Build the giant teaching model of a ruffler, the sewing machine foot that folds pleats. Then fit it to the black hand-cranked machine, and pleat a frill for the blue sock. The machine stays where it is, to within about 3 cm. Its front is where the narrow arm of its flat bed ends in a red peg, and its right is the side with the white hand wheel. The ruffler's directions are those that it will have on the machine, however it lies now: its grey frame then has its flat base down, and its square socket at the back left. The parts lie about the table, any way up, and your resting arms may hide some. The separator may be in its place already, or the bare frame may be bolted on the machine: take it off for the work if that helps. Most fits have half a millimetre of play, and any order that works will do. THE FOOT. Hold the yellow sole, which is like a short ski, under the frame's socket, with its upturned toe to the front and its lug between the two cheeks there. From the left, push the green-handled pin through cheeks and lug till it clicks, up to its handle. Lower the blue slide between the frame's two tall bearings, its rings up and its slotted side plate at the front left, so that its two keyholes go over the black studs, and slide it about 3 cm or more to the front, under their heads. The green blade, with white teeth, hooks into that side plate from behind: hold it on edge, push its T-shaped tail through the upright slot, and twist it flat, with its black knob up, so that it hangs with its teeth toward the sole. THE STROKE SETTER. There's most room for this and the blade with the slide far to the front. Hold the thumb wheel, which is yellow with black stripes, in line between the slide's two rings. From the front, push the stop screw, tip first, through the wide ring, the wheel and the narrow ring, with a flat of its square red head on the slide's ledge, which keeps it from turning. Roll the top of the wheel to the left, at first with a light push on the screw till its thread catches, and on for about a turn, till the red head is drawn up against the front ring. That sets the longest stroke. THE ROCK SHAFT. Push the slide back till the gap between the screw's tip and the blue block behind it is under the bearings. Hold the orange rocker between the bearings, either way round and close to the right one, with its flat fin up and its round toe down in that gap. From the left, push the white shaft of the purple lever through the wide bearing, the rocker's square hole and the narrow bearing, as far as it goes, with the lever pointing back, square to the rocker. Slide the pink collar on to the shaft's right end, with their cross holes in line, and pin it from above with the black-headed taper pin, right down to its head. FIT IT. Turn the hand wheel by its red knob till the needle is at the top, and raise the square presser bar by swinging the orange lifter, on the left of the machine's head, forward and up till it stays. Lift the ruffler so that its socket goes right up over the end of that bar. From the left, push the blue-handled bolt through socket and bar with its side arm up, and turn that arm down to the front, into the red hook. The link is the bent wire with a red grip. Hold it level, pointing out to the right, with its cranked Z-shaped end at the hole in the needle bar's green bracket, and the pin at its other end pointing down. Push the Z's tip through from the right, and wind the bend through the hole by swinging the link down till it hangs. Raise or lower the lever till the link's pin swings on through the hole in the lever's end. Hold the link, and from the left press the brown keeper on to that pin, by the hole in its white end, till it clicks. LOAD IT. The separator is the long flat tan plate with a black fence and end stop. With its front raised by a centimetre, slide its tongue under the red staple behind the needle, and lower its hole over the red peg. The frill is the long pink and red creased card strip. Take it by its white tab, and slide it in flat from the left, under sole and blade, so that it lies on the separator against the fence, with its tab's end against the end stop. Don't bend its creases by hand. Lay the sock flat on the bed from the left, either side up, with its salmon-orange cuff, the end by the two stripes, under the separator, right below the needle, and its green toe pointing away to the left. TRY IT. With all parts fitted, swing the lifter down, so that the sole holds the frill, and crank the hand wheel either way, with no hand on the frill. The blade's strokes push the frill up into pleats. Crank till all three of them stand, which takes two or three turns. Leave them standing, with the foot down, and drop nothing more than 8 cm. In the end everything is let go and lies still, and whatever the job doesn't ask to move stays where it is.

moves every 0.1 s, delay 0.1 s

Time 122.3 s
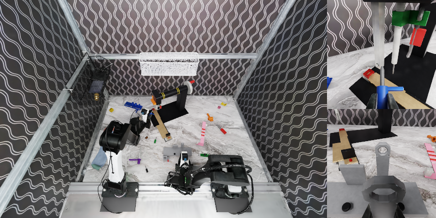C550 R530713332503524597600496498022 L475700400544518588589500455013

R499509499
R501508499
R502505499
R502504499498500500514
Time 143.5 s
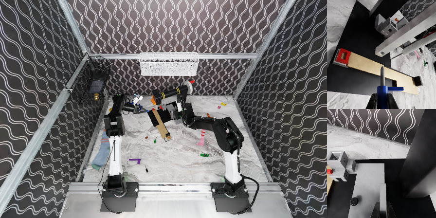C550 R524702415466548581592499539007 L467704411592538506532433433013

R473530495497496499494
R474528494498496499494
R475527490498496499494
R477527487497496499494
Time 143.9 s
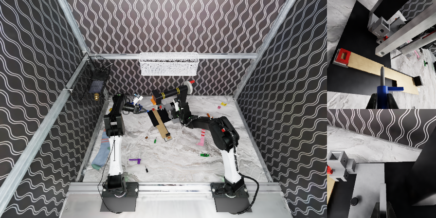C550 R519704417466547581592499539007 L467704411592538506532433433013

R477525487497496499494
R477525487498495499494
R478525487498495499494
R478527486497494499494
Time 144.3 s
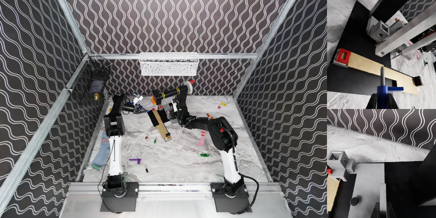C550 R517704416466547581592500538007 L467704411592538506532433433013

R478527487497494499494
R480525488498494499494
R482525489498495499494
R484524489498495499494
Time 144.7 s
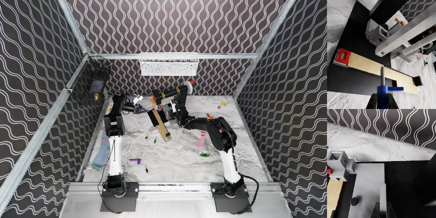C550 R515705415466548581592500539007 L467704411592538506532433433013

R485524490498495499494
R485524490498495498494
R485524490498495498494
R486521491498495499494
R491513493499496500494
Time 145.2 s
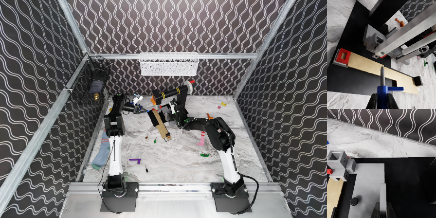C550 R513709414465550579591499541007 L467704411592538506532433433013

R496502497
R499496500
R501498500
R502501499
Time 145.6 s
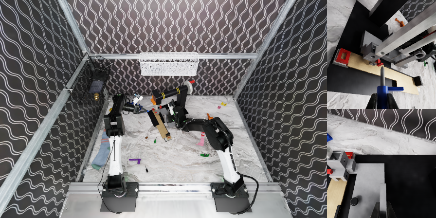C550 R511711413463550579591500543007 L467704411592538506532433433013

R503502498
R503502498
R502500499
R501498500
